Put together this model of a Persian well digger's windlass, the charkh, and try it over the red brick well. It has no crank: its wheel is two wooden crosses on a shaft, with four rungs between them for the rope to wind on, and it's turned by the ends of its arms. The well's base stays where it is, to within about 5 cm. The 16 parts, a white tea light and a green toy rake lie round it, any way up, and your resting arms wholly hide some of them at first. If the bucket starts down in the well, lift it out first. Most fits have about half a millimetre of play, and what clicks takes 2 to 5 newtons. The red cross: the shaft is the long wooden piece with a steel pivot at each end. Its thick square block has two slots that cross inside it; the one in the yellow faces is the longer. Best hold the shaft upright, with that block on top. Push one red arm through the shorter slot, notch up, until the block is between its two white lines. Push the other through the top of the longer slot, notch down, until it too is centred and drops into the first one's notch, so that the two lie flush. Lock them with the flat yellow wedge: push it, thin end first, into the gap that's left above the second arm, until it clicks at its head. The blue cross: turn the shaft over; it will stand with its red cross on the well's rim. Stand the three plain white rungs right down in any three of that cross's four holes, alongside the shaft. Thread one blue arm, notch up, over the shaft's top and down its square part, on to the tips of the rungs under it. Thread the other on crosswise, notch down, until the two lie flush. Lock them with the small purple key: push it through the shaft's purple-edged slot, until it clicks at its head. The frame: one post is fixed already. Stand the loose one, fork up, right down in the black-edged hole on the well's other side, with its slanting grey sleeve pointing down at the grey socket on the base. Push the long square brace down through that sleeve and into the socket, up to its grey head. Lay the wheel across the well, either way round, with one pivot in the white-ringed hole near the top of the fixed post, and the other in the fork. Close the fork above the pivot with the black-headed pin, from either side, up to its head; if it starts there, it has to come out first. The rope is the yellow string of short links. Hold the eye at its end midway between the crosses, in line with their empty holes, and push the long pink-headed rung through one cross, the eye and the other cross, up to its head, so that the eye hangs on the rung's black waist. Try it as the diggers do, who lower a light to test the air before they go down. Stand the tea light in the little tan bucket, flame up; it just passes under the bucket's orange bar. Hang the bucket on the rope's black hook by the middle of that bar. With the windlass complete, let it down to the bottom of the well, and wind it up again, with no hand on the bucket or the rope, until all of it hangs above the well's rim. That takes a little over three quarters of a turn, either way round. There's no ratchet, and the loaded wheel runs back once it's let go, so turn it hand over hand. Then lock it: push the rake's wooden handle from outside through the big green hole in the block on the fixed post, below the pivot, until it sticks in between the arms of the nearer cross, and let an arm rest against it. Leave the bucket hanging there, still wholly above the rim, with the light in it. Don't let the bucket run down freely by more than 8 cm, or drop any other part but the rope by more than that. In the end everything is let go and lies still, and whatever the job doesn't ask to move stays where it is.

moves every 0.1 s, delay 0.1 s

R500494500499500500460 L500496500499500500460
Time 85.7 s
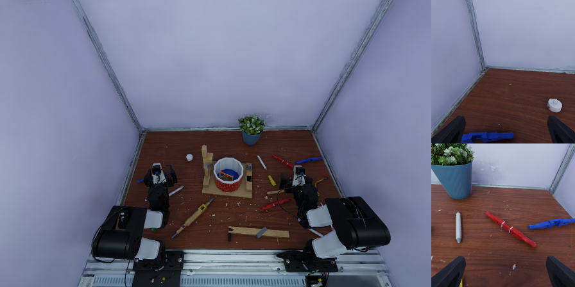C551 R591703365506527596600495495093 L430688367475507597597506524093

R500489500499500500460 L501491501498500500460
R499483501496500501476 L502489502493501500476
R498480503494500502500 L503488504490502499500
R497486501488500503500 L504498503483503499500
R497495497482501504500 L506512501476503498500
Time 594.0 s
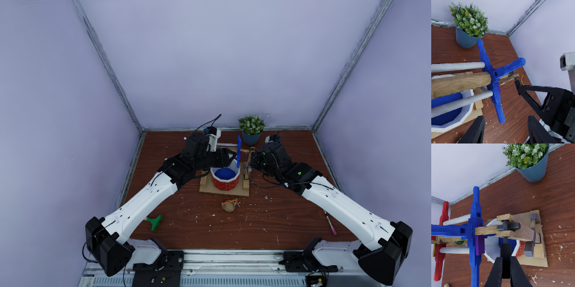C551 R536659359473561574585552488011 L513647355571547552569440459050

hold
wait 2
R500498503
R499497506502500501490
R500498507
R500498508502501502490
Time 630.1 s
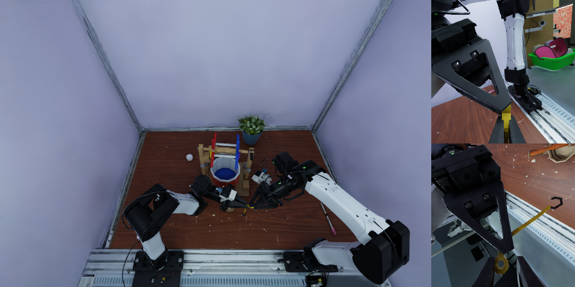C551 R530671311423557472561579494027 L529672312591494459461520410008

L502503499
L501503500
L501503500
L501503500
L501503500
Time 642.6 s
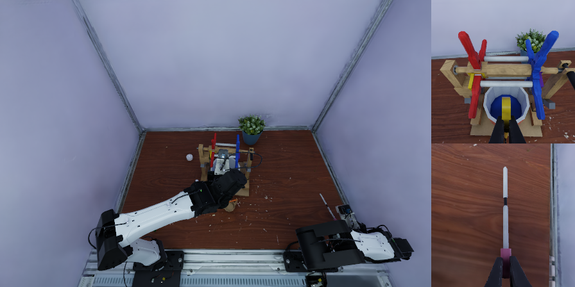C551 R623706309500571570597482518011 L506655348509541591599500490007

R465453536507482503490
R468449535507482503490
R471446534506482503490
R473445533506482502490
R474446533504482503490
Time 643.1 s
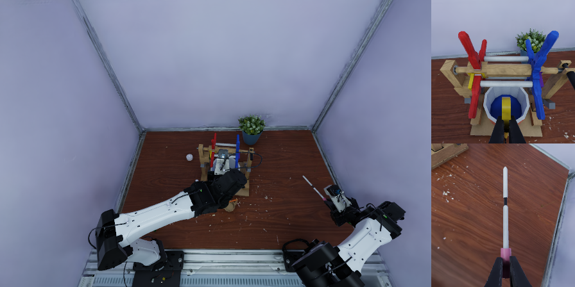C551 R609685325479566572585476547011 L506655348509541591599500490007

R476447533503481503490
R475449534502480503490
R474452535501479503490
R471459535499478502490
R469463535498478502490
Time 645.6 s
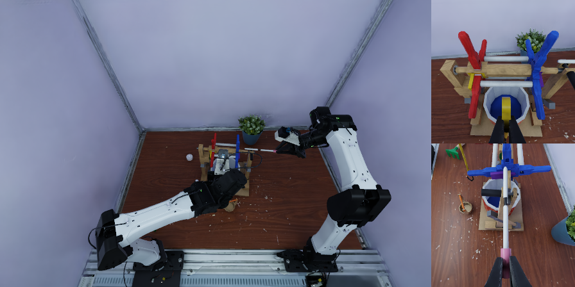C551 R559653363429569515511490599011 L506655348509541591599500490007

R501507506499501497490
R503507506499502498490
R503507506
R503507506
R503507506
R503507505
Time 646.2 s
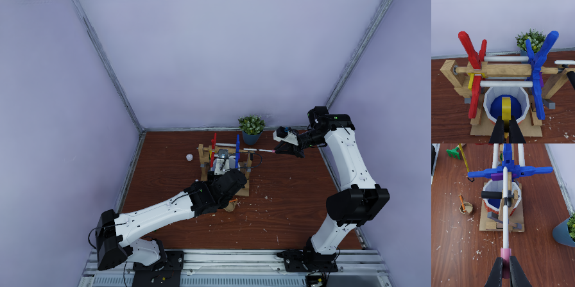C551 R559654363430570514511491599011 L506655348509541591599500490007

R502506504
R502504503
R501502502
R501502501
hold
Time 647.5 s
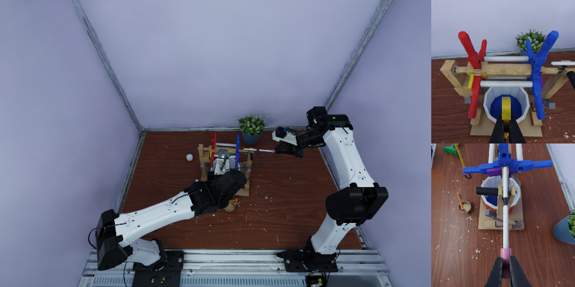C551 R559655364431571514512492599011 L506655348509541591599500490007

R491496500
R491495499
R494496498
R496495498
R499494498
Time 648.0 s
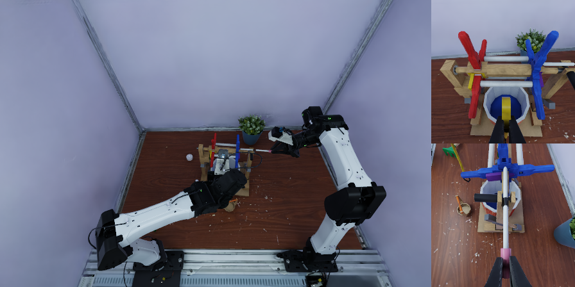C551 R556656365431571514512492599011 L506655348509541591599500490007

R499493498
R499493497
R499493497
R499493497
R499493497
R499495498
R499497499
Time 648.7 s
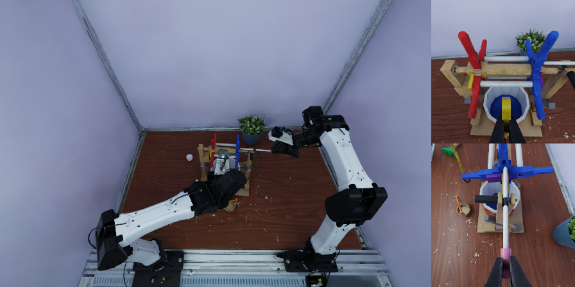C551 R555655364431571515512491599011 L506655348509541591599500490007

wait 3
R499500500
R498499500
R497499500
R497499500
R497499501
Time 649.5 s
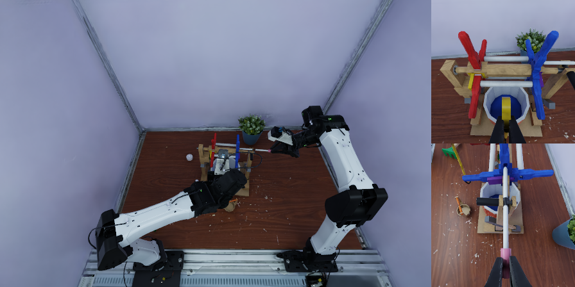C551 R555654364431571515512490599011 L506655348509541591599500490007

R497499501
R497499501
R497499500
R497499500
R498500500
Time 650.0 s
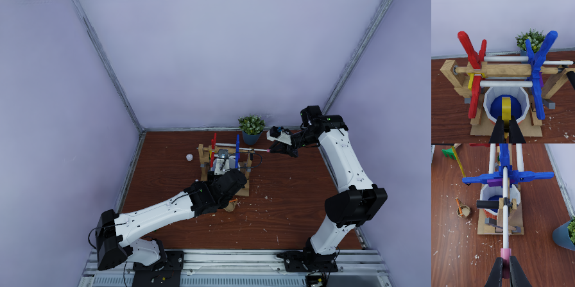C551 R553654364431571515512490599011 L506655348509541591599500490007

hold
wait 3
R497500501
R493500501
R494500501
R493500502
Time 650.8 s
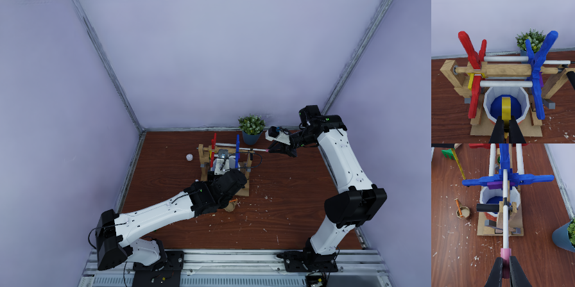C551 R552654364431571515512490599011 L506655348509541591599500490007

R494500502
R494500502
R494500502
R493500502499500500490
R494501502
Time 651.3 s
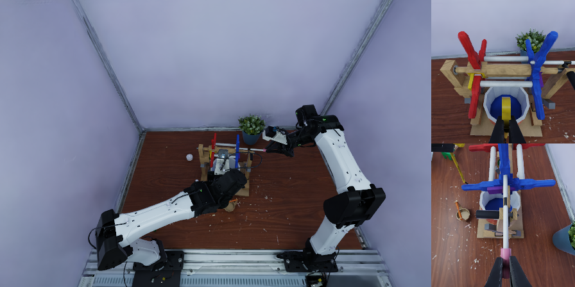C551 R549654364431571515512490599011 L506655348509541591599500490007

R496501502
R499500503
R500500503
R499500503
R499500503
R500500503
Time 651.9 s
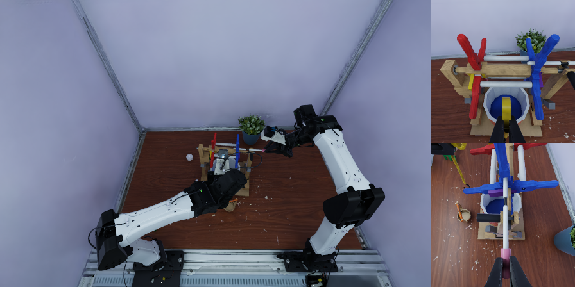C551 R548654364431571515512491599011 L506655348509541591599500490007

R499501502
R499501502
R499501501
hold
hold
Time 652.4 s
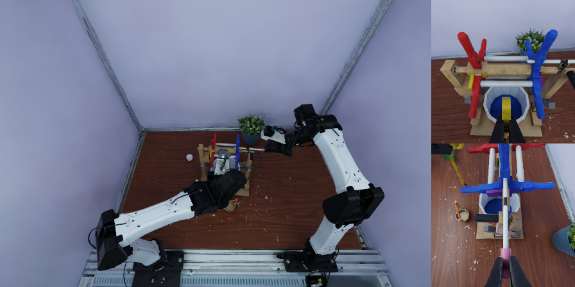C551 R548654365432571516512490599011 L506655348509541591599500490007

hold
hold
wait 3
R497500500
R494500501
R494500502
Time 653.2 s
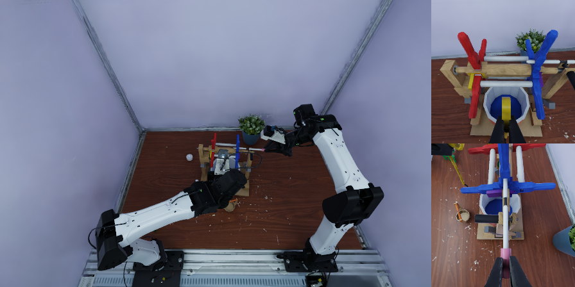C551 R548654365431571515512491599011 L506655348509541591599500490007

R493499502
R492499503
R493499503
R493499504501500499490
R493499505
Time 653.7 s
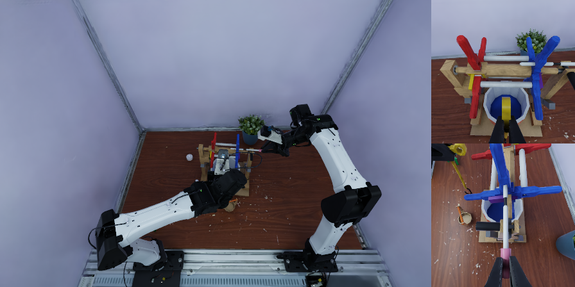C551 R545654365431571513511492599011 L506655348509541591599500490007

R494499504
R497499503
R500498503
R500498503
R500498504
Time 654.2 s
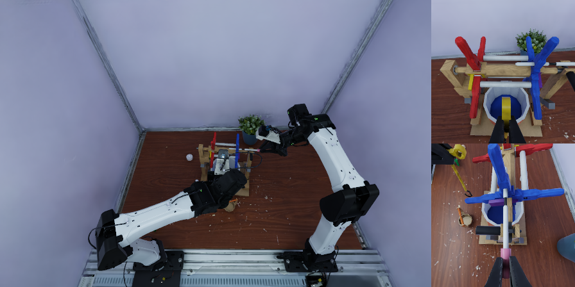C551 R543654365431571512510493599011 L506655348509541591599500490007

R500499504
R500499503
R500499503
R501499502
R501499502
hold
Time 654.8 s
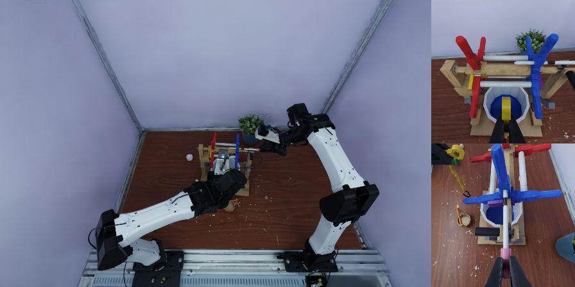C551 R543654365431571513511492599011 L506655348509541591599500490007

hold
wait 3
L502500506500501500494
L504500512501502499494
L505500516
L505502520
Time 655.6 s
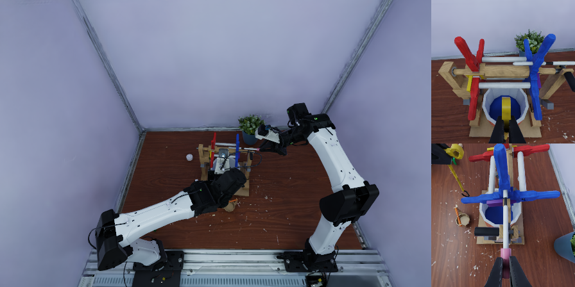C551 R543654366431571514511491599011 L506654349511541591599499489007

L506505521501501500494
L507507521
L507507521
L507506521
L507505521501501501494
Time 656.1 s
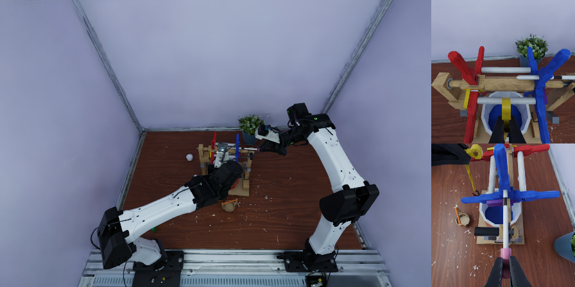C551 R543654366431571514511491599011 L506655356510540591599498489007

L507504519
L506501516
L506499514
L506499513
L506499513
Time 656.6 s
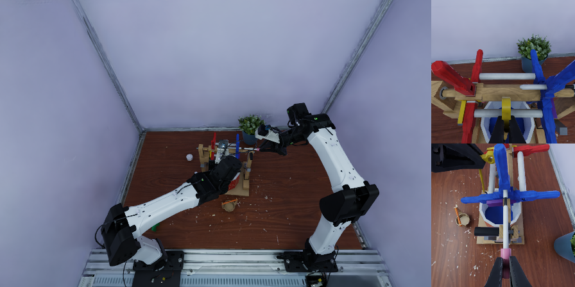C551 R543654366431571514511491599011 L506657361510539591599500489007

L506498513
L506497513
L506497513
L506497511
L505497509
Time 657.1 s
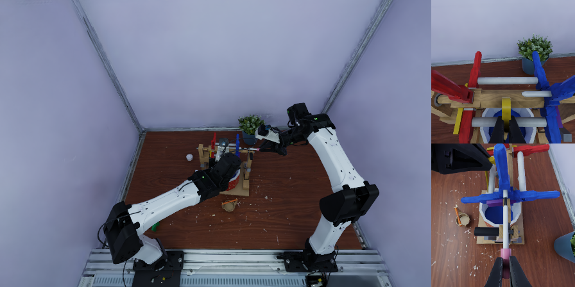C551 R543654366431571514511491599011 L507658364510540591599500489007

L505497507
L505497507
L505497506
L505497506
L504497505
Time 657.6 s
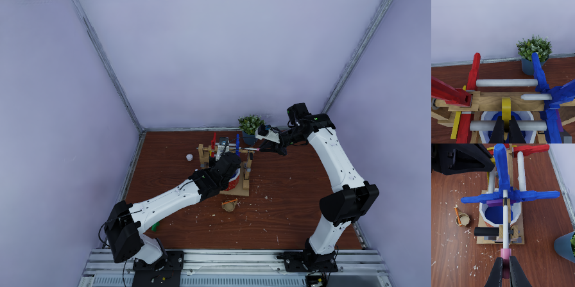C551 R543654366431571514511491599011 L507657365510539591599500489007

L502498503
L501499502
hold
hold
hold
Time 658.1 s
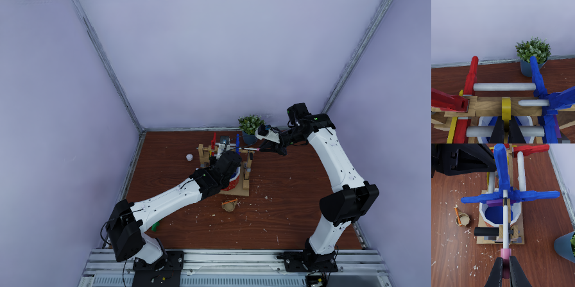C551 R543654366431571514511491599011 L508657366511539591599499488007

hold
hold
L499499500502499500494
L499497500503499501494
L498498500503499501494
L497500499
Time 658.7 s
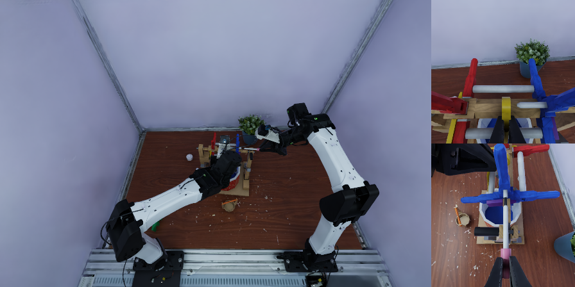C551 R543654366431571514511491599011 L508656366512537592599499488007

L497502499
L497504498
L496504498
L496505498
L497505498
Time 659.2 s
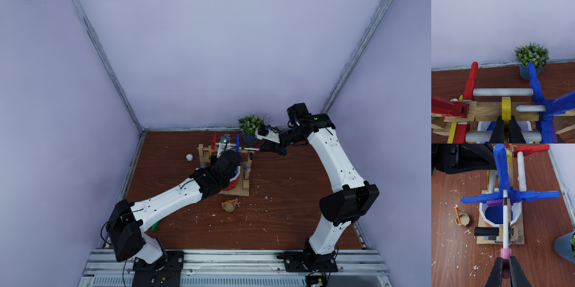C551 R543654366431571514511491599011 L508655367511536593599499488007

L498504498
L498501498
hold
hold
hold
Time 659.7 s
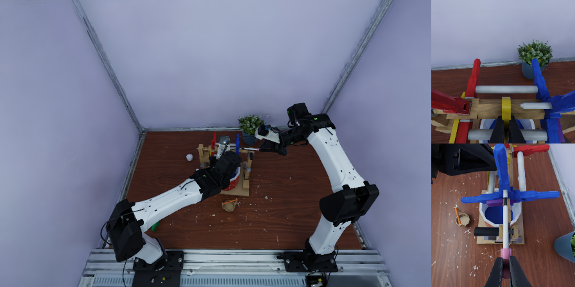C551 R543654366431571514511491599011 L507657366509536593599500490007

L500498499
hold
L500498499
L501499498
L501499498
L501498498
L501499498
L501499498
L501499498
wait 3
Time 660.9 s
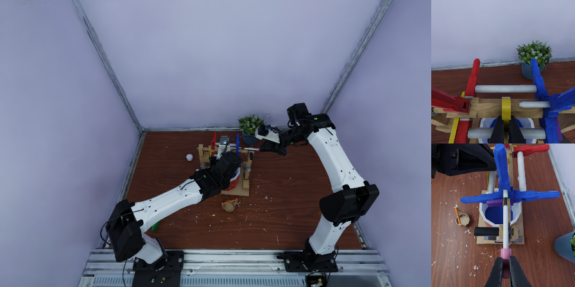C551 R543654366431571514511491599011 L508656366510536593599500489007

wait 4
R498500502502500500490
R497500503505500499490
R495500503505500499490
R494501501505500499490
R494501501504500499490
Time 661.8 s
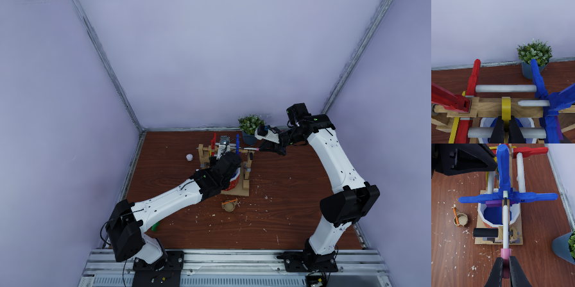C551 R543654366432571516511489599011 L508656366510536593599501490007

R494501501503500500490
R494501502
R494501502
R493501501
R493501501
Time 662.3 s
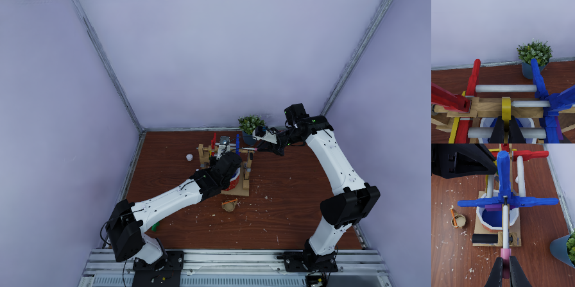C551 R541654366432571517510486599011 L508656366510536593599500490007

R493501501
R493501501
R494501501
R496501502
R497501502
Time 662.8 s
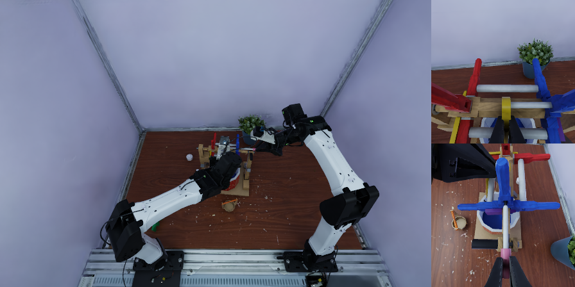C551 R539654366432571517510487599011 L507657366509537593599501490007

R498501502
R498501502
R498501502
R498501502
R499501502
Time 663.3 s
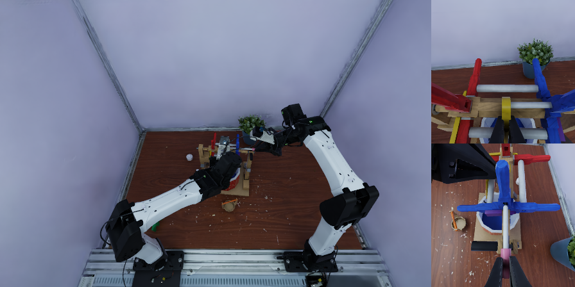C551 R538654366432571517510486599011 L507657366509537593599501490007

hold
hold
hold
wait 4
R500501499
R498501498499502499490
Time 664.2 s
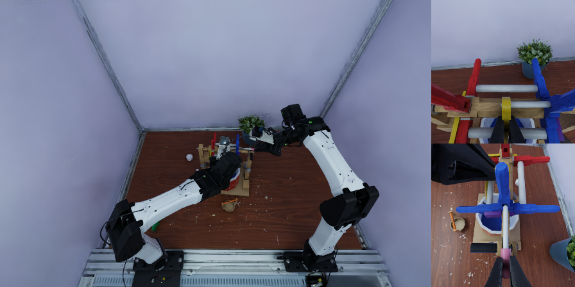C551 R538654366432571518510486598011 L507657366509537593599501490007

R498500498
R499499499
R499500500
R499500502
R498501501
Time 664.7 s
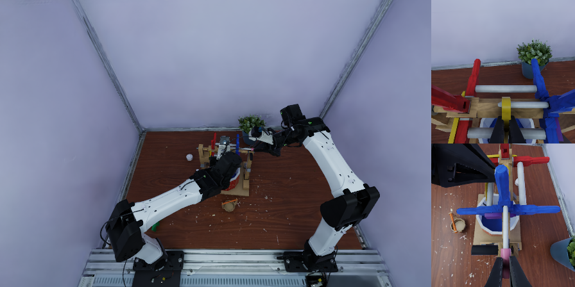C551 R537654366432571518512486598011 L508657366510536593599500489007

R497502500
R496502501
R496501501
R496501501
R495501501
